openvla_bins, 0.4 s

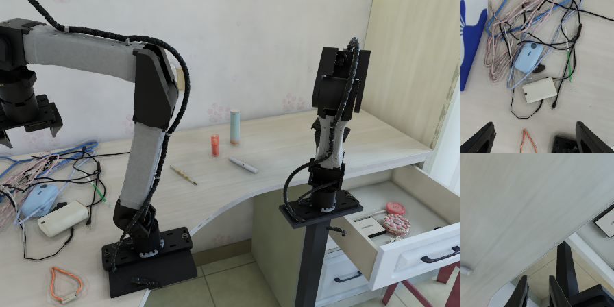R 279 -8 1053, -14 77 63, 86 40 -30, 23. L -424 -34 740, -26 55 79, 83 -29 47, 81. Camera 605, 0 -86 -50

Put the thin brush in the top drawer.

37 121 122 137 63 81 74 128 128 128 128 128 128 225
